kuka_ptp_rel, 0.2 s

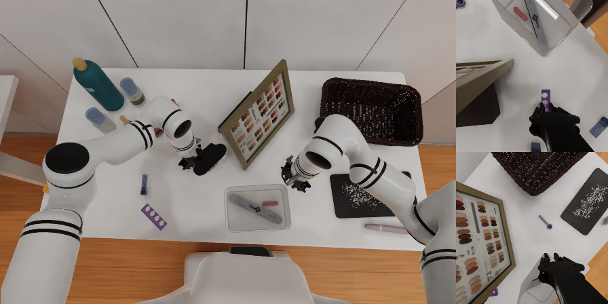R joints 48 99 -120 -87 53 95 104, 308 -148 81, 1 1 -100, -74 -67 -1, 22. L joints -72 -98 -24 -46 91 -62 92, 377 144 18, 0 0 -100, -73 68 0, 18. Camera 145 4 850, 31 4 -95, 3 -100 -3

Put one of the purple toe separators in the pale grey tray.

R: PTP_REL {A1 0.36, A2 -2.86, A3 -1.03, A4 5.94, A5 2.70, A6 -4.37, A7 -16.30}
R: GRIP(23.1)
L: PTP_REL {A1 -1.15, A2 3.58, A3 -0.60, A4 -5.00, A5 -0.48, A6 -1.97, A7 -2.42}
L: GRIP(0.0)
